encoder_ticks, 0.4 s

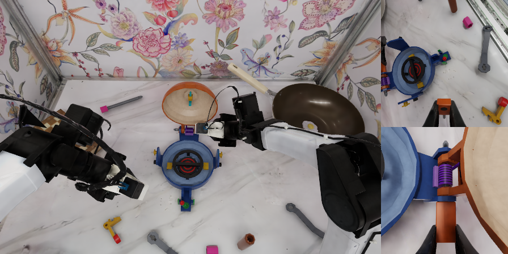R joints 20 114 70 -5 -22 -69, 445 -73 60, 45 56 -70, 85 -4 52, 24. L joints -18 74 63 -65 36 96, 206 130 178, 0 -62 -78, -87 38 -30, 15. Camera 8 8 696, 58 -1 -81, 0 -100 1
2276,3343,2848,1991,1795,1265,24,1838,2893,2764,1311,2459,3138,15

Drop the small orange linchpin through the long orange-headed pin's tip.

2276,3343,2848,1991,1795,1265,0,1904,2987,2810,1441,2617,3092,0
